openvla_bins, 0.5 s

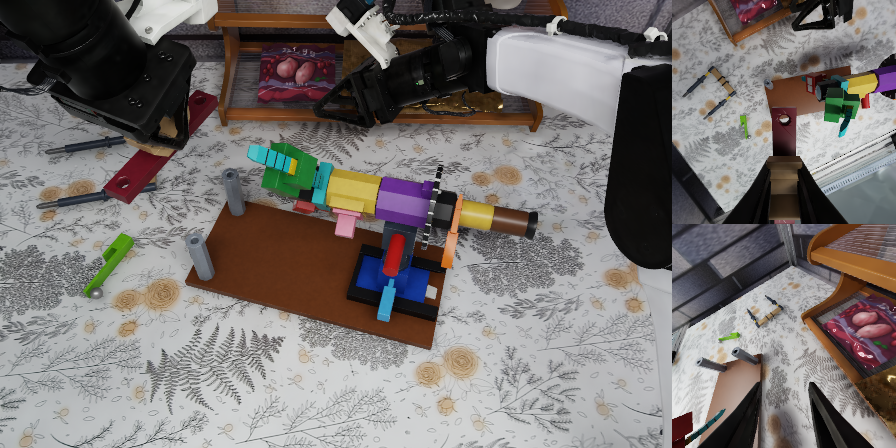R -5 -155 685, -86 14 49, 36 -51 78, 49. L -143 -77 444, 14 35 93, 89 36 -27, 26. Camera 590, 1 -59 -81

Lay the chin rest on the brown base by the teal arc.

128 128 128 128 128 128 133 128 127 132 128 126 127 0
